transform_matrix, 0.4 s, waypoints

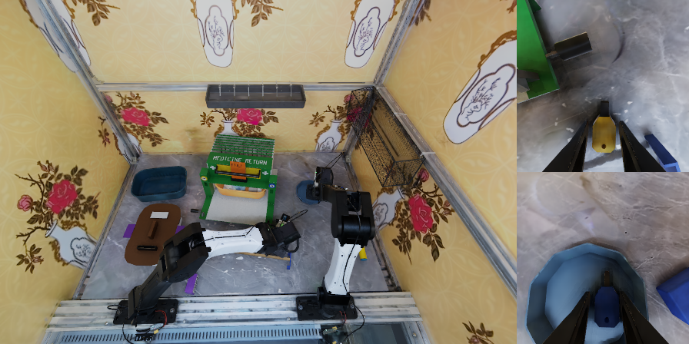R 471 -351 17, 56 -8 -82, -14 -99 0, 40. L 224 -152 19, 36 -20 -91, -49 -87 0, 40. Camera -130 -64 895, 64 -2 -77, -2 -100 1
right matrix: 0.817 -0.137 0.560 0.471 -0.112 -0.991 -0.080 -0.351 0.566 0.003 -0.824 0.017; gripper: 0.040
left matrix: 0.795 -0.486 0.363 0.224 -0.441 -0.874 -0.204 -0.152 0.416 0.002 -0.909 0.019; gripper: 0.040

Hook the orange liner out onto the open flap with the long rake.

right matrix: 0.815 -0.173 0.553 0.414 -0.141 -0.985 -0.099 -0.328 0.562 0.003 -0.827 0.079
left matrix: 0.708 -0.619 0.339 0.205 -0.520 -0.782 -0.343 -0.113 0.478 0.067 -0.876 0.090; gripper: 0.041
